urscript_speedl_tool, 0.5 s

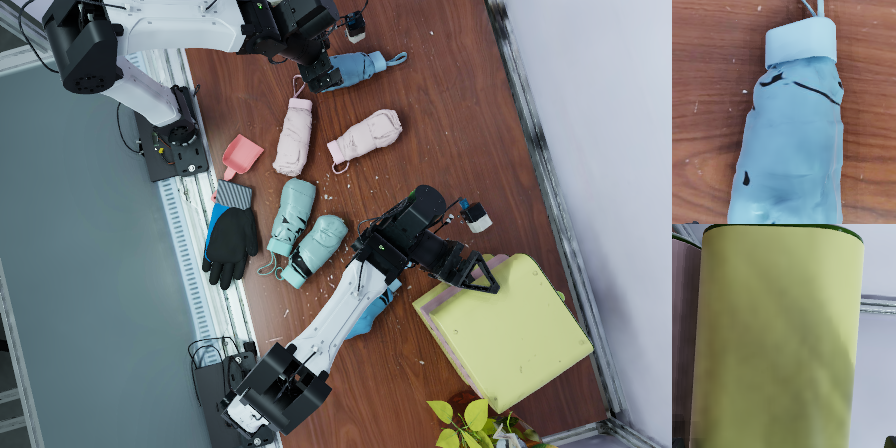R 244 714 -60, 84 12 -53, 11 -99 -5, 83. L -16 822 386, 46 87 16, 33 0 -94, 82. Camera 915, -1 100 6, 100 1 0

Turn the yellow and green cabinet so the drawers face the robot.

speedl(in_tool([0.002, 0.002, 0.019, 0.01, 0.02, 0.00]), a=5) # right
rq_move(14) # right
speedl(in_tool([0.000, 0.000, 0.000, 0.00, 0.00, 0.00]), a=5) # left
rq_move(16) # left
